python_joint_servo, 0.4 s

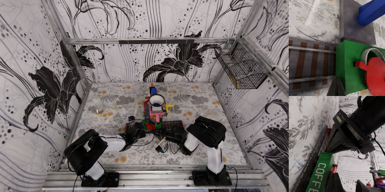R joints 41 116 22 82 -25 -96, 256 8 74, 39 90 -18, 7 17 98, 0. L joints -44 90 29 16 -12 -55, 286 83 43, 65 -32 -69, 6 -88 46, 0. Camera -129 58 897, 64 0 -77, -1 -100 -1
right.servo_j([0.715, 2.032, 0.380, 1.438, -0.443, -1.681])
right.gripper.move(0.000)
left.servo_j([-0.761, 1.574, 0.500, 0.278, -0.210, -0.960])
left.gripper.move(0.000)

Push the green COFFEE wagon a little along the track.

left.servo_j([-0.768, 1.576, 0.539, 0.277, -0.196, -0.964])
